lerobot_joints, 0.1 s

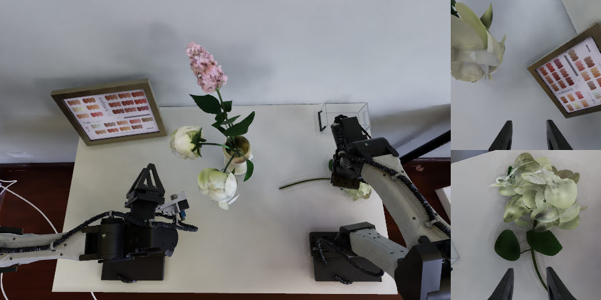R joints 10 72 46 -62 9 111, 193 -301 86, 5 -15 -99, -98 19 -8, 35. L joints -86 32 26 -48 -82 73, 174 220 226, 99 -1 -11, -8 60 -80, 36. Camera -4 -2 910, 32 4 -95, 0 -100 -4
{"right_j1.pos": 10.1, "right_j2.pos": 72.0, "right_j3.pos": 45.6, "right_j4.pos": -62.1, "right_j5.pos": 8.7, "right_j6.pos": 111.1, "right_grip.pos": 37, "left_j1.pos": -85.9, "left_j2.pos": 31.8, "left_j3.pos": 25.9, "left_j4.pos": -48.4, "left_j5.pos": -82.3, "left_j6.pos": 72.8, "left_grip.pos": 38}

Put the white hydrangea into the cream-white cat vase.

{"right_j1.pos": 9.8, "right_j2.pos": 72.1, "right_j3.pos": 45.8, "right_j4.pos": -64.6, "right_j5.pos": 8.3, "right_j6.pos": 110.4, "right_grip.pos": 39, "left_j1.pos": -85.9, "left_j2.pos": 31.8, "left_j3.pos": 25.9, "left_j4.pos": -48.4, "left_j5.pos": -82.3, "left_j6.pos": 72.8, "left_grip.pos": 39}
